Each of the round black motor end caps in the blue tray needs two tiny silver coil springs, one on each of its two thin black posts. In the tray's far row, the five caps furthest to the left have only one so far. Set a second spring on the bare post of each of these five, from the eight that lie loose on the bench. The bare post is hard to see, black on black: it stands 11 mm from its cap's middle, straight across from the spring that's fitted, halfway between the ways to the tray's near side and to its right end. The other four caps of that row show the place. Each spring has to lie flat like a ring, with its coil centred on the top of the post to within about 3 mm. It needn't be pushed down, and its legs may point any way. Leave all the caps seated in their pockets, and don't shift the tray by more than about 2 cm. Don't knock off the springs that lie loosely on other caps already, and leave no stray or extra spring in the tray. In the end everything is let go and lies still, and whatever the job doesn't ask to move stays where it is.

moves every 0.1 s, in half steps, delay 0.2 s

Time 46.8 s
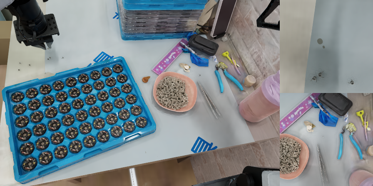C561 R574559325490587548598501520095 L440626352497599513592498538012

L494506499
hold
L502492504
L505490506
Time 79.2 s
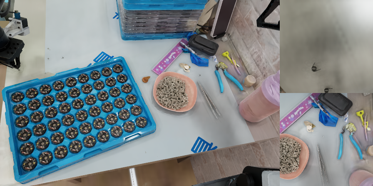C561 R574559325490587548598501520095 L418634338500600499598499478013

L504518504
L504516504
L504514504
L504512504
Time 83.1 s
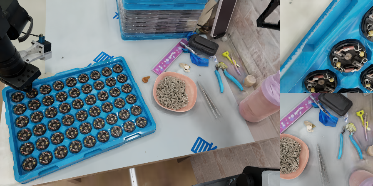C561 R574559325490587548598501520095 L435629316500600494589497455003

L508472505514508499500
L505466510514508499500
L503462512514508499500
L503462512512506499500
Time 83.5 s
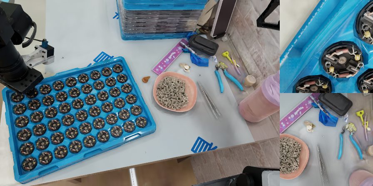C561 R574559325490587548598501520095 L436632314500600494588497453003

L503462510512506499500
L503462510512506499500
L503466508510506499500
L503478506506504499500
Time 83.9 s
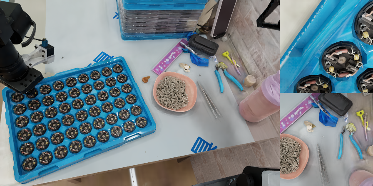C561 R574559325490587548598501520095 L436630315500600496588498452003

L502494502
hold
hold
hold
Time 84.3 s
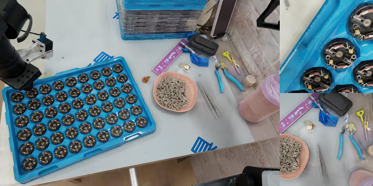C561 R574559325490587548598501520095 L436627316501600500587500450003

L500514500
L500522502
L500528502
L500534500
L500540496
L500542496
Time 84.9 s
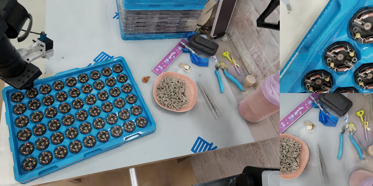C561 R574559325490587548598501520095 L437627317501600502587500450003

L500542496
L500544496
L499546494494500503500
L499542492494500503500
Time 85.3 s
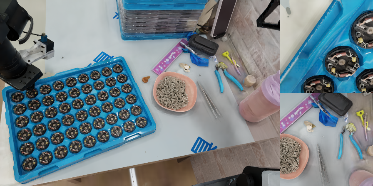C561 R574559325490587548598501520095 L437629317501600503587501450003

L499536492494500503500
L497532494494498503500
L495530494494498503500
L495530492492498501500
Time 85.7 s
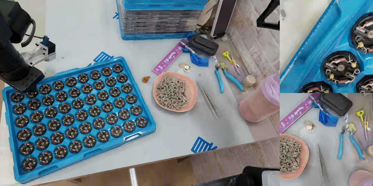C561 R574559325490587548598501520095 L437630317501600503586501450003

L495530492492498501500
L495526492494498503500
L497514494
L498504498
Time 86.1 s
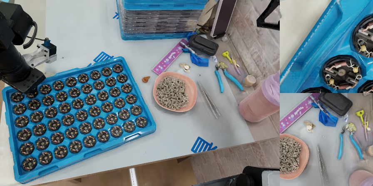C561 R574559325490587548598501520095 L437633317501600501586500450003

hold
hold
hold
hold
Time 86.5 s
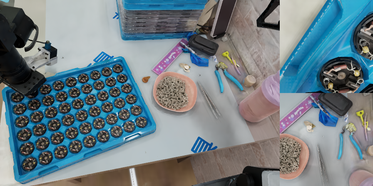C561 R574559325490587548598501520095 L437634316501600500586499450003

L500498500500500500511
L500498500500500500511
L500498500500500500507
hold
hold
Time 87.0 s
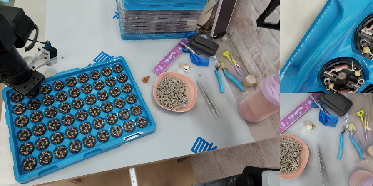C561 R574559325490587548598501520095 L437634316500600500586500450013

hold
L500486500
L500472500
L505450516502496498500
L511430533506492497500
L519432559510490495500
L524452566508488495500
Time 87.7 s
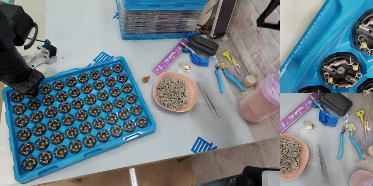C561 R574559325490587548598501520095 L437631317500600500587500450013

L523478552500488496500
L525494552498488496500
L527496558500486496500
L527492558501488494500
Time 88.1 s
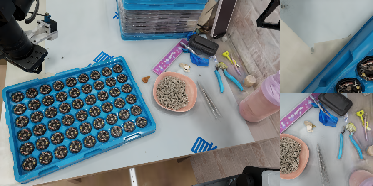C561 R574559325490587548598501520095 L440623330501600508589502455013

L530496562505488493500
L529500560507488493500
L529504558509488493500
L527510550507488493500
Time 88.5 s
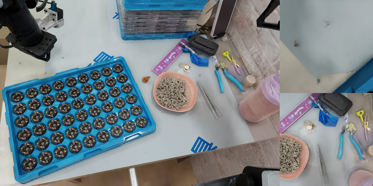C561 R574559325490587548598501520095 L443623341502599511592502461013

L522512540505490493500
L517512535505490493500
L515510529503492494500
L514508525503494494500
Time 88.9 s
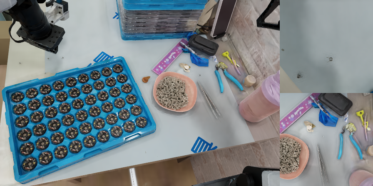C561 R574559325490587548598501520095 L446625349503599516594503466013

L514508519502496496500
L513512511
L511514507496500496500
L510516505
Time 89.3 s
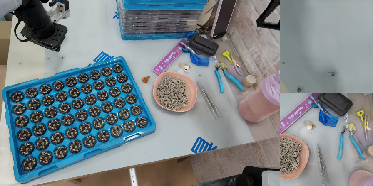C561 R574559325490587548598501520095 L447627352503599517595502470013

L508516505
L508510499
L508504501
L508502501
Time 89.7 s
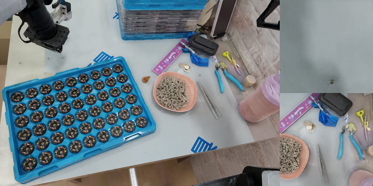C561 R574559325490587548598501520095 L448629353503599515595502470013

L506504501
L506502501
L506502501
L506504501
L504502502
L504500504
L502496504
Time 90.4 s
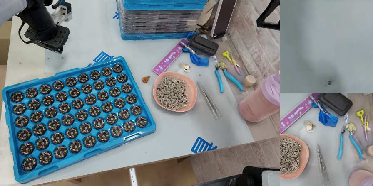C561 R574559325490587548598501520095 L448630353504599514595500470013

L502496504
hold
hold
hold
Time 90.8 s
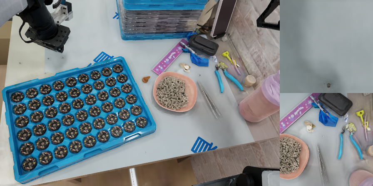C561 R574559325490587548598501520095 L449630353505599515595500470013

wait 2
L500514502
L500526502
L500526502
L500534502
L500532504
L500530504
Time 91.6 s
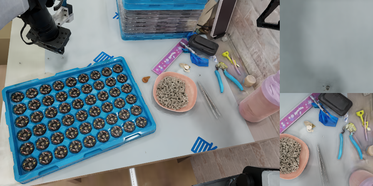C561 R574559325490587548598501520095 L449631353505599514595500469013

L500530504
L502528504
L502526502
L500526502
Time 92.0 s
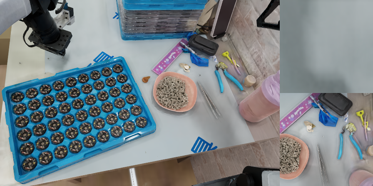C561 R574559325490587548598501520095 L449634354505599515595500469013

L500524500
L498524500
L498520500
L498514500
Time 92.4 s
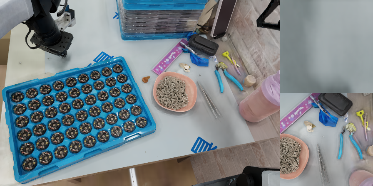C561 R574559325490587548598501520095 L449636354505599515595500469013

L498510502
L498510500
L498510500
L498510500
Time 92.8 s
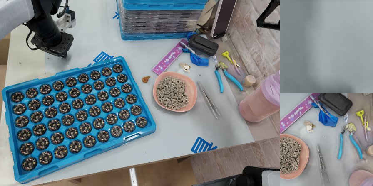C561 R574559325490587548598501520095 L449637354505599515595500469013

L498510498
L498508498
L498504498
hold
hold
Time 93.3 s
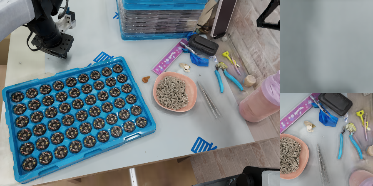C561 R574559325490587548598501520095 L449638354505599515595500469013

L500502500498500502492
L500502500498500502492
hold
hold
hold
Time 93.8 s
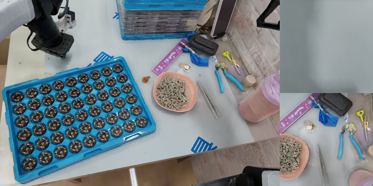C561 R574559325490587548598501520095 L449638354505599515595500469003

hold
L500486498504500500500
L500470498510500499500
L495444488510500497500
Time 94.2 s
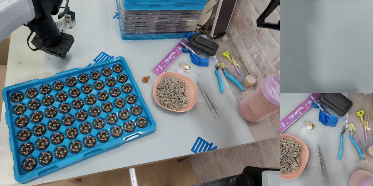C561 R574559325490587548598501520095 L449638354505599514595500469003

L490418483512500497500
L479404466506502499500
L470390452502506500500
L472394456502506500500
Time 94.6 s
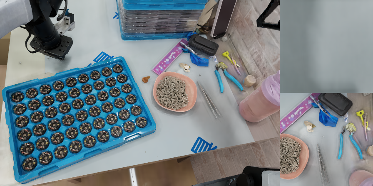C561 R574559325490587548598501520095 L449637351504599514595500469003

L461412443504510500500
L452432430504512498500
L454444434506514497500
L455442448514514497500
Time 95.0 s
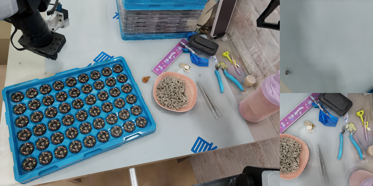C561 R574559325490587548598501520095 L446629342504599510594500467003

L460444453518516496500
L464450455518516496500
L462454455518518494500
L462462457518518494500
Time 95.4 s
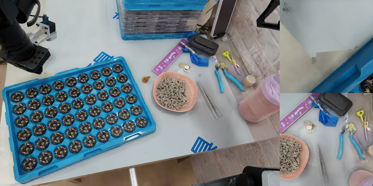C561 R574559325490587548598501520095 L439627329504600506593499463003

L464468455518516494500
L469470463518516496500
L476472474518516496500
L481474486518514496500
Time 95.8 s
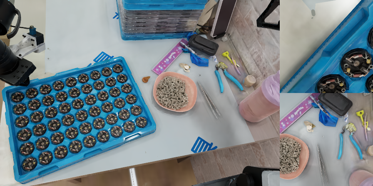C561 R574559325490587548598501520095 L433627318506600506591497458003

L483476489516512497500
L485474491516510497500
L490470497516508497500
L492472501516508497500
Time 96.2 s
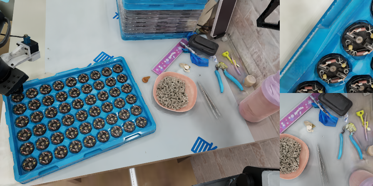C561 R574559325490587548598501520095 L430628313506600506588497453003

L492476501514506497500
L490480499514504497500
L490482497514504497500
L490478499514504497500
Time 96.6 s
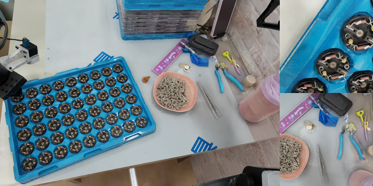C561 R574559325490587548598501520095 L430629312507600507587498451003

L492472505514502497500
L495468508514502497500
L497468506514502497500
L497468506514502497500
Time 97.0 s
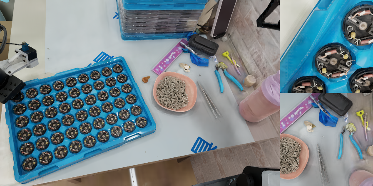C561 R574559325490587548598501520095 L429631311507600507587498451003

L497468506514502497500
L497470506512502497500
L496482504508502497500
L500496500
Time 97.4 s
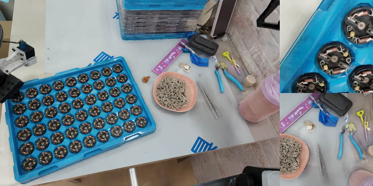C561 R574559325490587548598501520095 L429628311507599511587499451003

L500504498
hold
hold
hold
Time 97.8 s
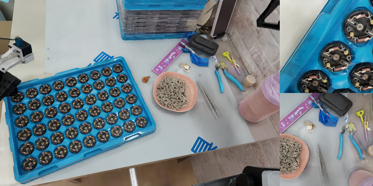C561 R574559325490587548598501520095 L428626312509599513587499450003

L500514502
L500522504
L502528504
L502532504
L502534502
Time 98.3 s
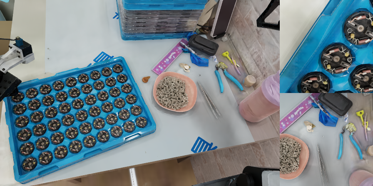C561 R574559325490587548598501520095 L428627312509599514586500450003

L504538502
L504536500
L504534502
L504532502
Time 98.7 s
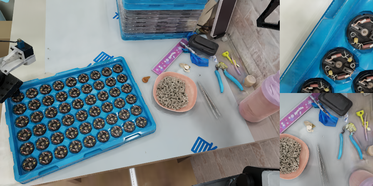C561 R574559325490587548598501520095 L428629313509598515586500450003

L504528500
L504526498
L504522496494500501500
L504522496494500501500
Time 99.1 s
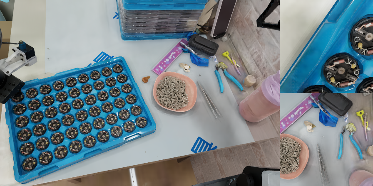C561 R574559325490587548598501520095 L428631313509598515586500450003

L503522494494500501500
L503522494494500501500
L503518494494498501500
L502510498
